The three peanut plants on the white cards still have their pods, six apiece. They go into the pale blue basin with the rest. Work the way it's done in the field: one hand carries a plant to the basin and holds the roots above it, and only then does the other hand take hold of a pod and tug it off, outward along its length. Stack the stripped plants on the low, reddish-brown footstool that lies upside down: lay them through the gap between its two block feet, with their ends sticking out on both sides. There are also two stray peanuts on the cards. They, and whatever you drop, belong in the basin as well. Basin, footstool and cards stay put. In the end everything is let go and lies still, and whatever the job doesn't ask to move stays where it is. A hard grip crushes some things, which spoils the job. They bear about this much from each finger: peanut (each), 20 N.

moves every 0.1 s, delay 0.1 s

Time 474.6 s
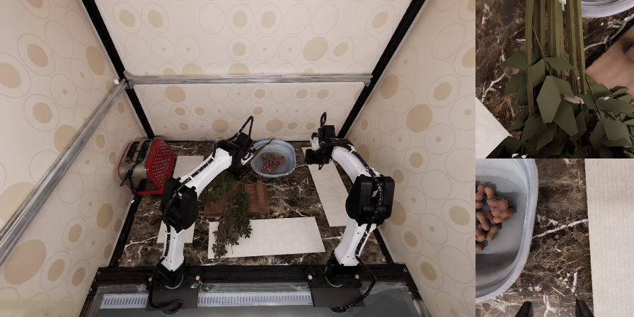C551 R587690404494589545600507500034 L495685383502594535573522435070

R511486488501500494500 L502509465493445485490
R506486490501499495500 L501514469494451487490
R505485491501499496500 L501520471494457488490
R504483493502499497500 L500539475496470493490
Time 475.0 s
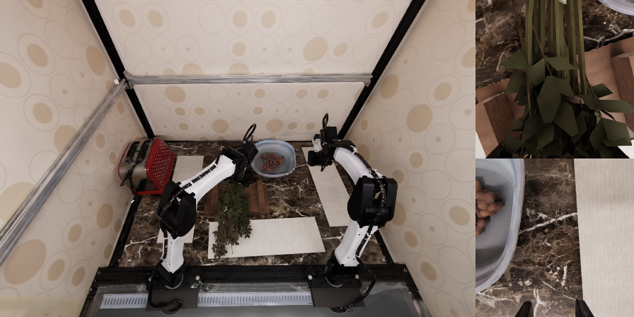C551 R589690402497590544600503500034 L498688371501595530597507475070

R504483493502499497500 L500553478498480496490
R503484494502499497500 L501556485499489498490
R503490496 L503549495501493498490
R501498498 L504534505503495497490
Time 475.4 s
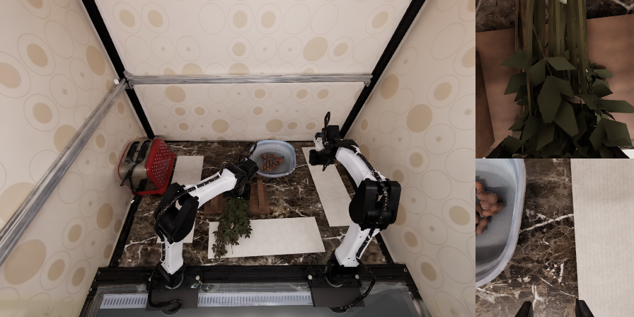C551 R590686401499589546600501501034 L497703362499597525600503492070

R500503499 L504528508503496498490
R500503500 L502521508502498500490
R500503501 L501516508
R500503501 L500514507
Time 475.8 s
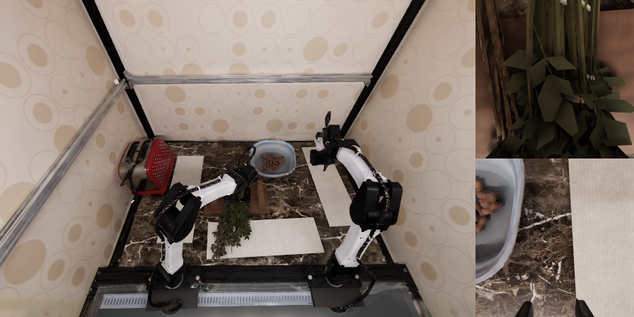C551 R590685400499589545600500501034 L498709362502596526600500495070

R499503501 L500514507
R499502501 L500514506
R500503501 L499513506
R500502501 L499509505
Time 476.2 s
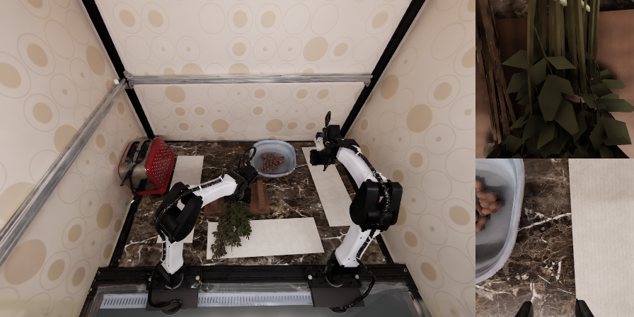C551 R590685400499589545600500501034 L498710362501597526600500495070

R500502501 L498505504
R499502501 L498503504
R500502501 L497502503
R500502501 L498501503
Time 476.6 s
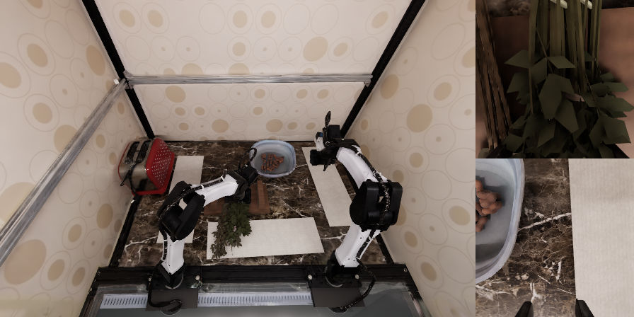C551 R590685400499589545600500501034 L498712363501597526600500495070

R500502501 L498500503
R499502501 L498500502
R499502501
hold
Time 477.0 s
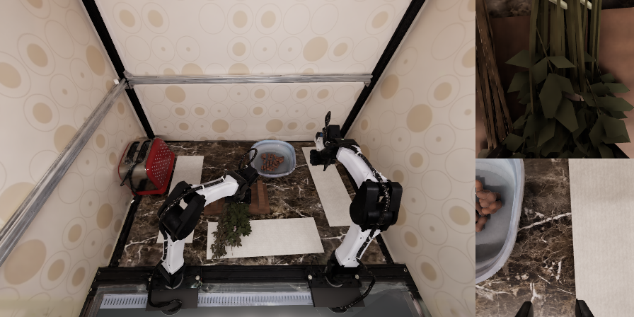C551 R590686400499589545600500501034 L498712363500596526600501495070

hold
hold
hold
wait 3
L499500499500500500518
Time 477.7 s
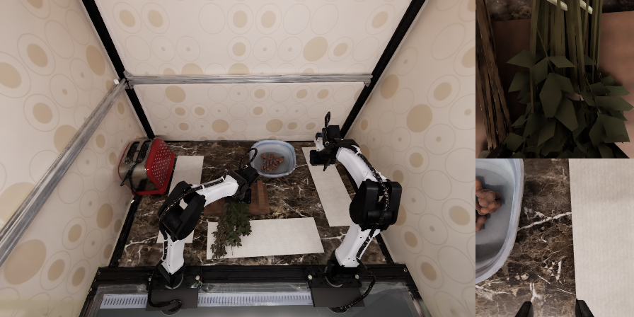C551 R590686400499589545600500501034 L498712363500596527600501495070

L499500499500500500518
L499500499500500500516
L499501492496500500500
L498502489494500500500
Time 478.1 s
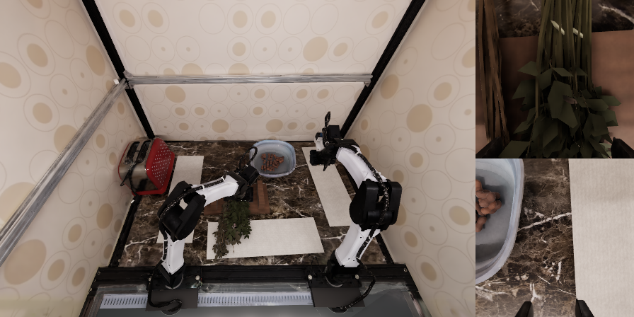C551 R590686400499589545600500501034 L499711366500595533600501496086

L498503488494501500500
L499493489494501500500
L500482490496501499500
L500464490496500499500
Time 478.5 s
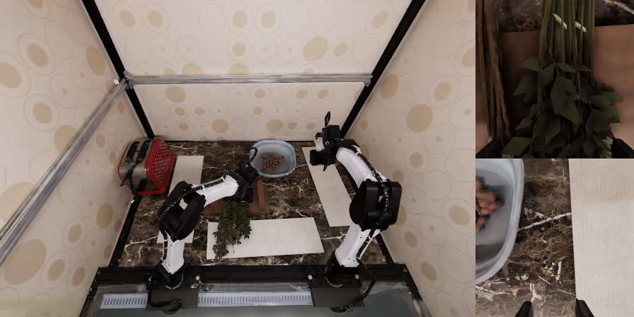C551 R590686400499589545600500501034 L498712365499595530600502496086

L501446491
L499431491501500497500
L494426487502500496500
L475441478502503497500
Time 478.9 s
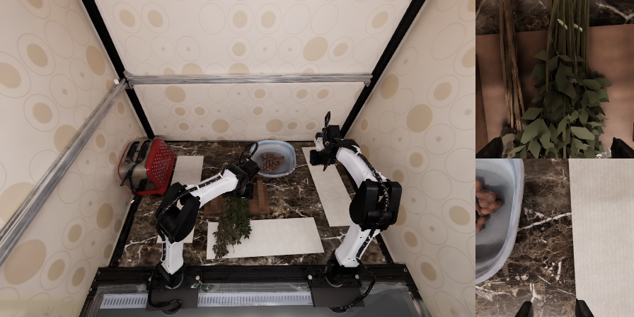C551 R590686400499589545600500501034 L497700363499596528600503496086

L460457472502506499500
L443471466503509499500
L436478465504511500500
L440480469505513499500
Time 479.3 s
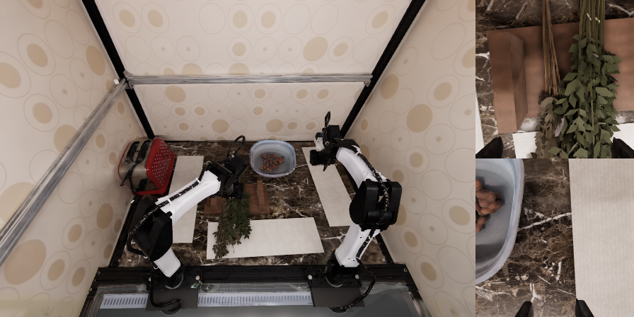C551 R590686400499589545600500501034 L483687355500595531600502493086

L449480473506514498500
L466484482505513498500
L479490486503512498500
L494494492502510499500
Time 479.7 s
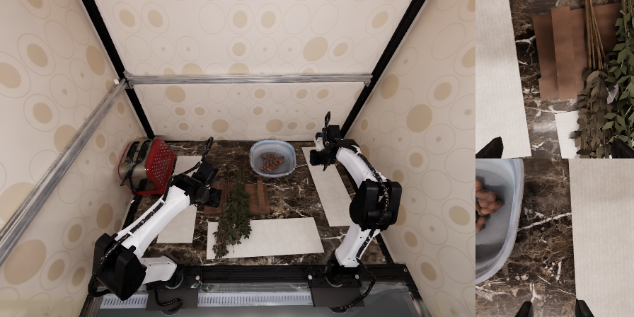C551 R590686400499589545600500501034 L465682347503594535599502487086

L501497495501508499500
L504496497501506498500
L504495498502504498500
L504495499502503498500
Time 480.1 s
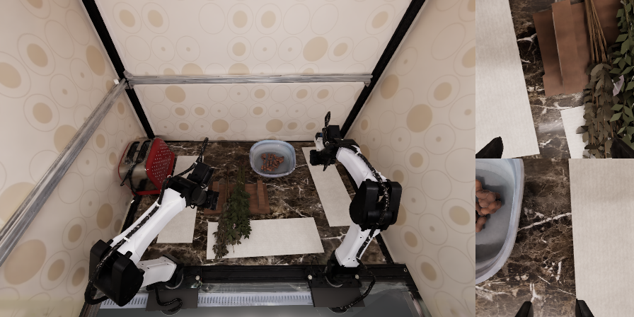C551 R590686400499589545600500501034 L463682345504594535598503482086

L504495499502502497500
L504495499502502498500
L503496500
L502498501
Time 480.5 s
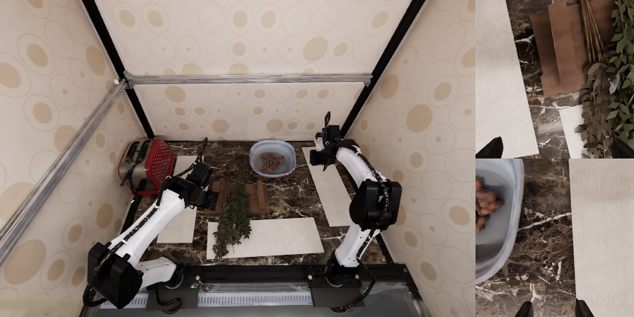C551 R590686400499589545600500501034 L464681345506593536598502480086

hold
hold
hold
hold
